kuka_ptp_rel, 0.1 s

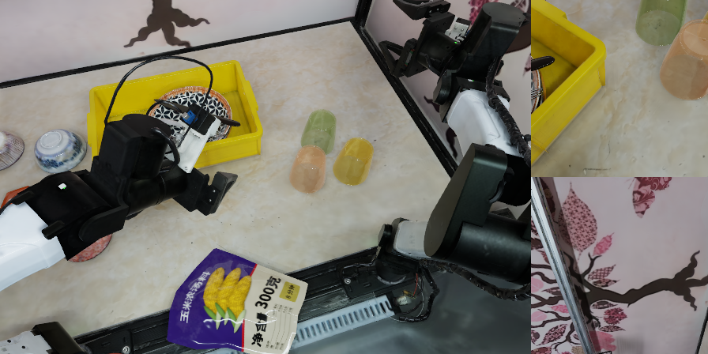R joints -35 69 45 16 -51 91, 363 -405 290, 96 27 -10, -13 9 -99, 79. L joints -57 73 56 -21 -1 -1, 216 -11 205, 46 -64 -61, -82 -58 -1, 91. Camera -112 -12 711, 48 -15 -87, -29 -96 0

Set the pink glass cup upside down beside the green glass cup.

R: GRIP(80.2)
L: PTP_REL {A1 0.82, A2 -1.77, A3 -1.03, A4 -0.86, A5 0.04, A6 0.00}
L: GRIP(91.9)
